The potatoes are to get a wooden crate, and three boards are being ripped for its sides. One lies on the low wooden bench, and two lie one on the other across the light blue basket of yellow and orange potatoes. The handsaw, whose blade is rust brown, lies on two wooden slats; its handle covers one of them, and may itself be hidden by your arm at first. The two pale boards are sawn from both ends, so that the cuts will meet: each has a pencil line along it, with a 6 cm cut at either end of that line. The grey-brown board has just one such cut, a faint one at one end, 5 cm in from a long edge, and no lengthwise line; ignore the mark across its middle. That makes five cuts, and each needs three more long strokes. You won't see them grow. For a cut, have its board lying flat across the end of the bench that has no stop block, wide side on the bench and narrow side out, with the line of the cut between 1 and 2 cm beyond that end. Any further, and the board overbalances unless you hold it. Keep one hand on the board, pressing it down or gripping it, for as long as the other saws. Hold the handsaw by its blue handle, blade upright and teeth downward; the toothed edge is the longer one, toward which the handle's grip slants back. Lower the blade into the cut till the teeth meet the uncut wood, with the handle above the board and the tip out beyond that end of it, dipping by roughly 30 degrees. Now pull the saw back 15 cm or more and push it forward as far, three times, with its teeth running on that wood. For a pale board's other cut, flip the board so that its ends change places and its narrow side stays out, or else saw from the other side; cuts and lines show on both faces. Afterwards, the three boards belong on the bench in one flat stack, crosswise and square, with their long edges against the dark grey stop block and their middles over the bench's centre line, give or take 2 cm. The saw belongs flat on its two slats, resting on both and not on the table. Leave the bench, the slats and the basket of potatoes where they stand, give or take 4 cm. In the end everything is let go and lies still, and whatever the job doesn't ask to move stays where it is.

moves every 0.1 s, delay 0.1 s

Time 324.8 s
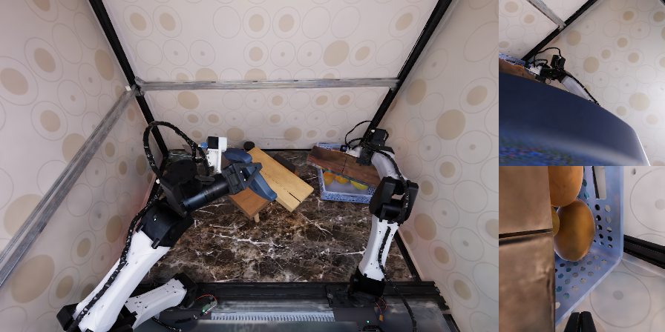C550 R640690431529571564527430566015 L503602335585502553534421448028

R491479496512490501540
R485491482508487503531
R482498471506486505523
R486496469506486505508
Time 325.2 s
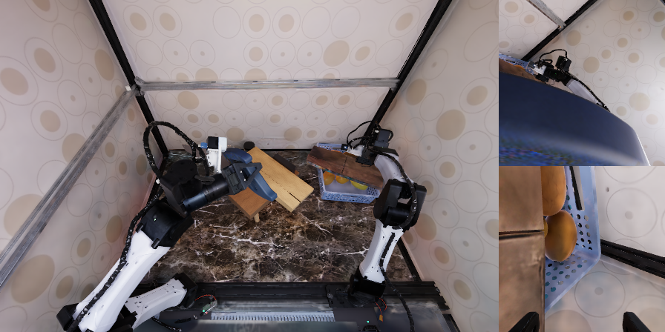C550 R634685425520567571521426564069 L503602335585502553534421448028

R489495468506487505500
R489497467506488505500
R488500466505488505500
R487502466504488505500
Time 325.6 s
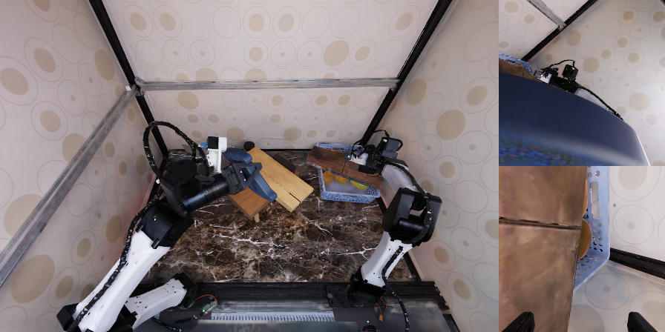C550 R631683412510566575518425564069 L503602335585502553534421448028

R489500467504489505500
R491499467505490504500
R495505475505493504500
R498512483504495503500
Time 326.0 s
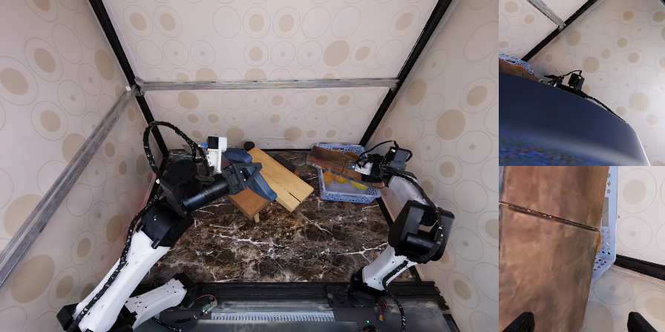C550 R628681399502563577515423562069 L503602335585502553534421448028

R499520497503497502500
R500526505501498502500
R501521507
R501523509
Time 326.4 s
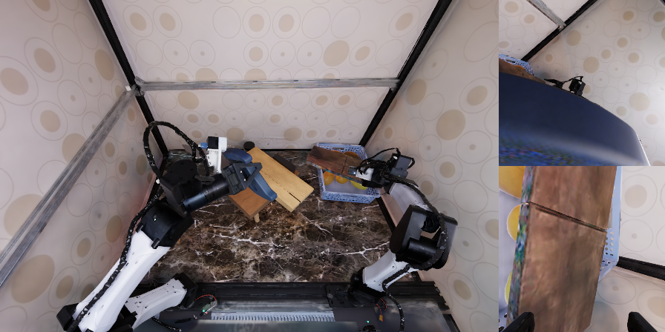C550 R628683398501561579514421560069 L503602335585502553534421448028

R500529508499498503500
R499534507498498504500
R499533506497499504500
R499530505497499504500
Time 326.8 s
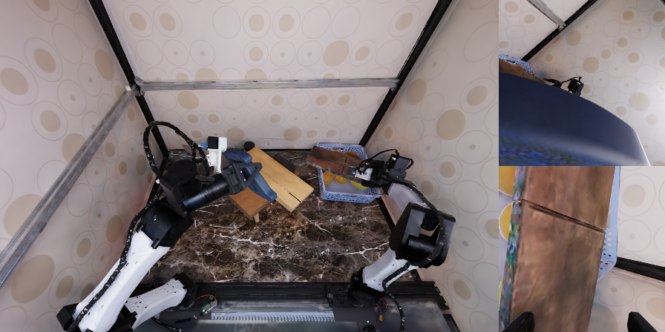C550 R628686400501560580513421560069 L503602335585502553534421448028

R499528504497499504500
R498529503496499504500
R498531502496499504500
R497529502496499504500
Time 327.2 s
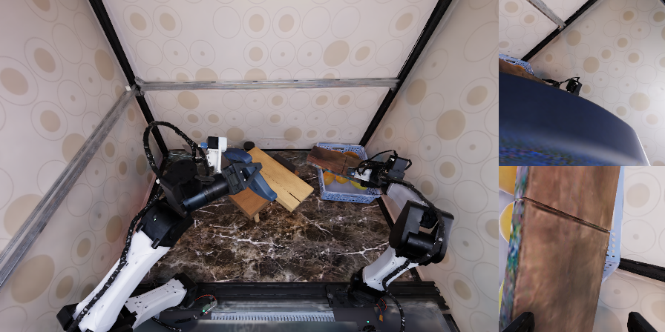C550 R629688400501561579514421560069 L503602335585502553534421448028

R497527501496499504500
R497524502497499504500
R497523501497499504500
R497523501497499504500
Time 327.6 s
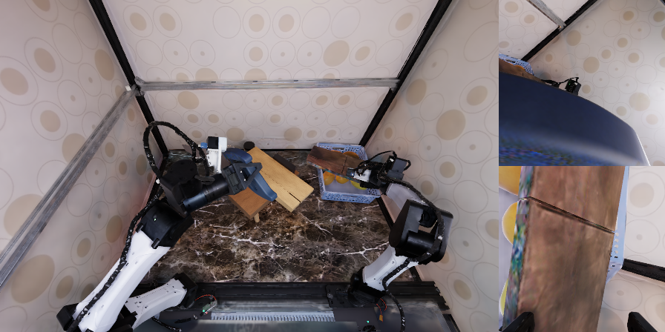C550 R629689400501561579514421560069 L503602335585502553534421448028

R497523501497499504500
R497520500497499503500
R498517499497500503500
R498517497496500503500
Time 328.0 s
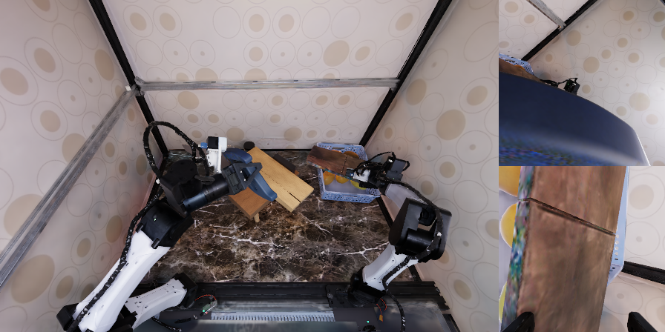C550 R628690402499559580513420559069 L503602335585502553534421448028

R498517495495500503500
R498517494494500503500
R498517493494501503500
R498516493494501503500
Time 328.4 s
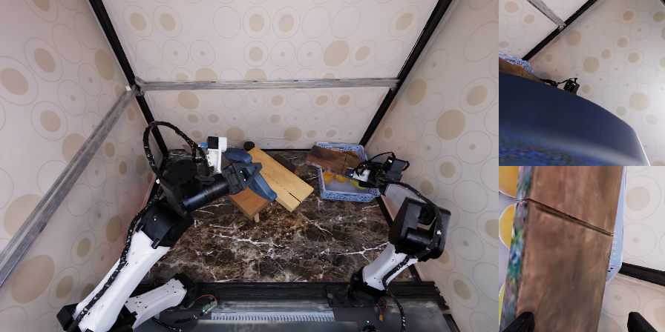C550 R628690403499558581513419558069 L503602335585502553534421448028

R499515493494501502500
R499515493494501502500
R499515493494501502500
R499515493494501502500
R499514495494501502500
R500512498495501502500
R501511501495501502500
R502510503496500501500
R503509504496501501500
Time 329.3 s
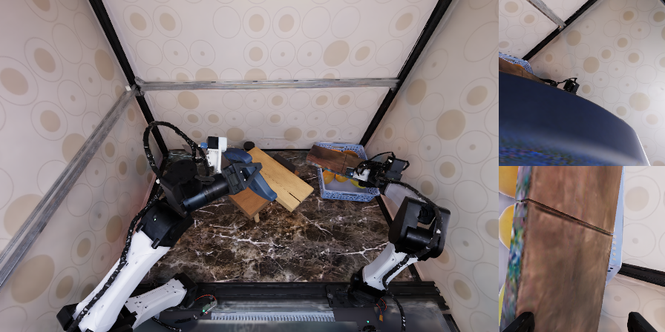C550 R629690404498558582514419557069 L503602335585502553534421448028

R503508504496501501500
R504507505497501500500
R504506506497501500500
R505504506
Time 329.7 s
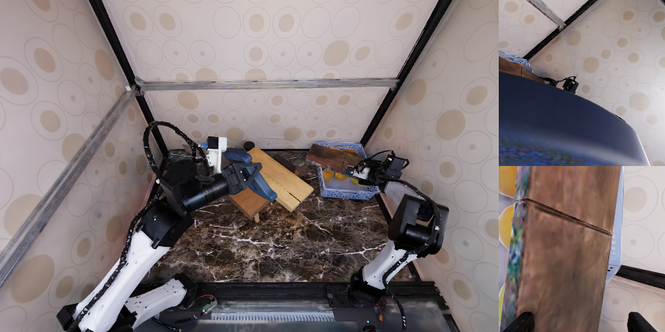C550 R629690406497557582514419557069 L503602335585502553534421448028

R505502507498501499500
R505499507499501498500
R505495507501501498500
R505492508502501497500
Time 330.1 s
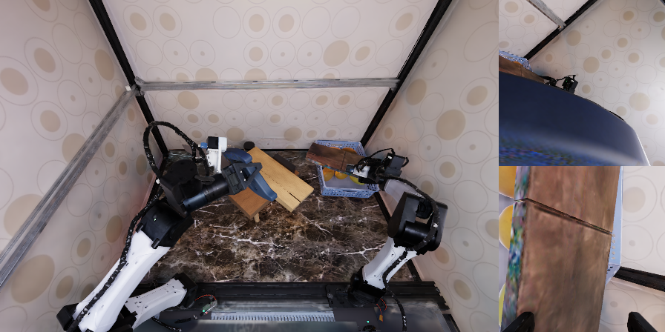C550 R630690409497557582514419557069 L503602335585502553534421448028

R505488508504501496500
R505486508504501496500
R505485507504501496500
R505485507504501496500
R505485507504501496500
R505485507504501496500
R505485507504501496500
R504485506504501496500
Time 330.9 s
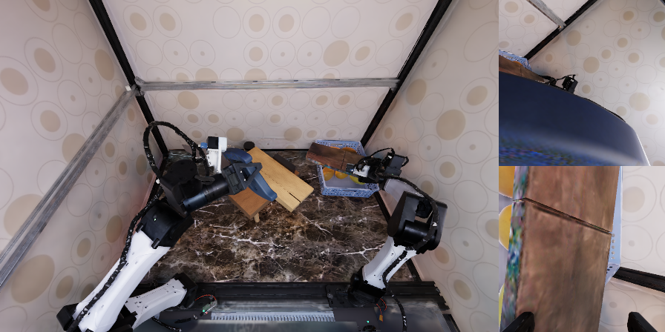C550 R630690410497557582513419557069 L503602335585502553534421448028

R504486505504501497500
R503486504504500497500
R503486504504500497500
R502487504504500498500
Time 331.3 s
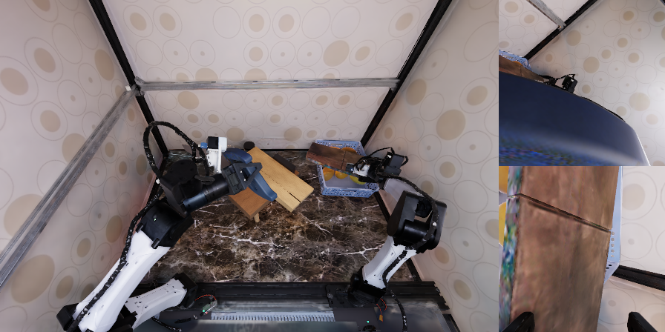C550 R631689410499557582513418556069 L503602335585502553534421448028

R501488503503500498500
R500490502503500499500
R500491502
R500492501
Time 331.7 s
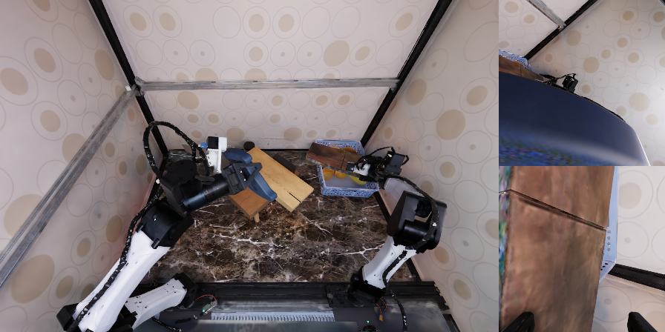C550 R631688410499556583512418556069 L503602335585502553534421448028

R500493501
R499494500
R499495500
R499495500
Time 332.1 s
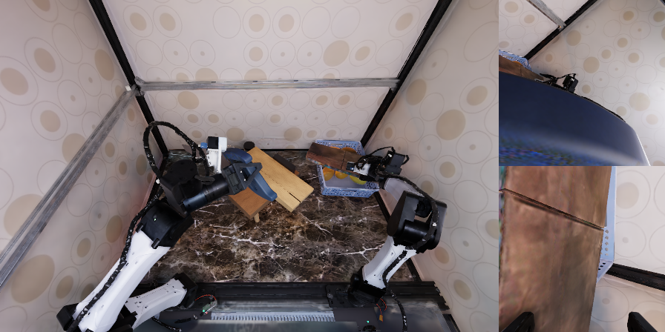C550 R631688411500555583512417555069 L503602335585502553534421448028

R499496499
R499496499
R499497499
hold
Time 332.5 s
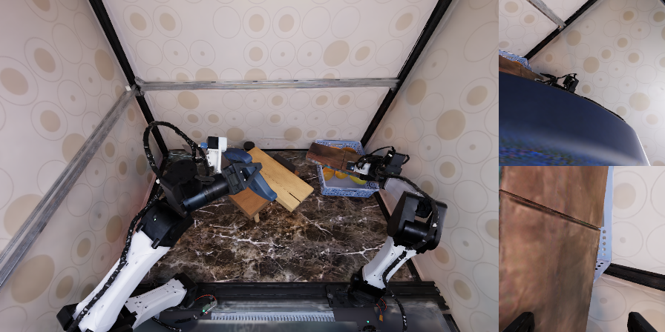C550 R631686411500554584511417554069 L503602335585502553534421448028

hold
R500502499
R500502499
R500502499
R500502500
R499502499
R500502499
R500502500
R496507489494500503500
R492512479489501505500
R492511480490501504500
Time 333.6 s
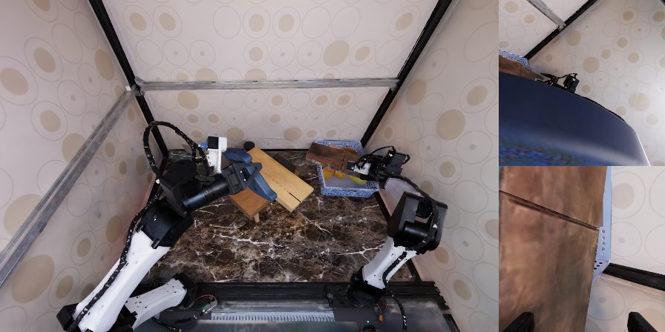C550 R631687409499556583512418556069 L503602335585502553534421448028

R492506480492501503500
R492504482494502502500
R493510486494502502500
R494516491495502501500
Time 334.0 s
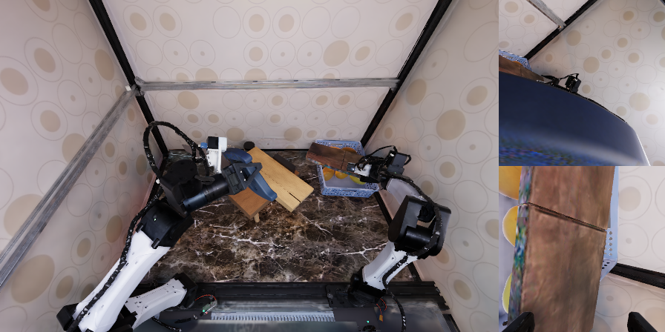C550 R628685405498559581514420559069 L503602335585502553534421448028

R497522496496501501500
R499524497496501501500
R501521500497502500500
R502518502
